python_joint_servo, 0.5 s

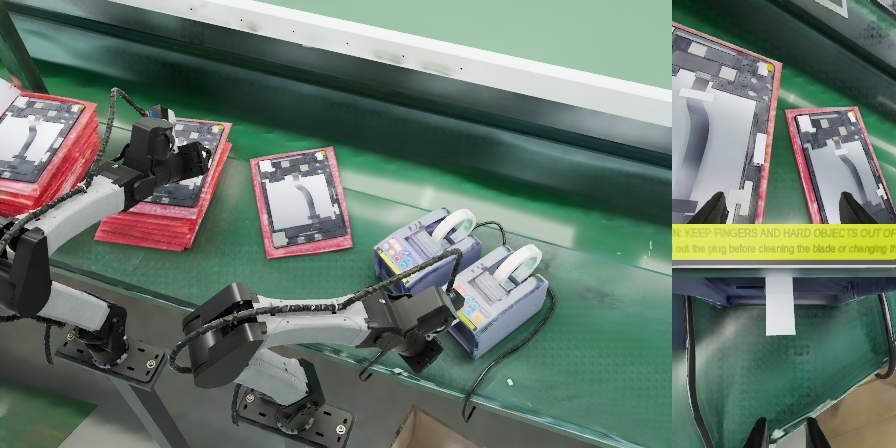R joints -52 64 35 -35 -7 -17, 174 -380 79, 38 -28 -88, -56 -83 3, 23. L joints -6 70 46 -13 -5 -31, 371 165 185, 81 0 -59, 28 -89 37, 65. Camera -379 -421 1203, 55 21 -81, 33 -94 -1
right.servo_j([-0.908, 1.115, 0.616, -0.603, -0.124, -0.294])
right.gripper.move(0.023)
left.servo_j([-0.106, 1.221, 0.811, -0.224, -0.093, -0.545])
left.gripper.move(0.065)

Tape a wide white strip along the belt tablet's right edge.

right.servo_j([-0.898, 1.143, 0.670, -0.575, -0.159, -0.261])
right.gripper.move(0.024)
left.gripper.move(0.066)
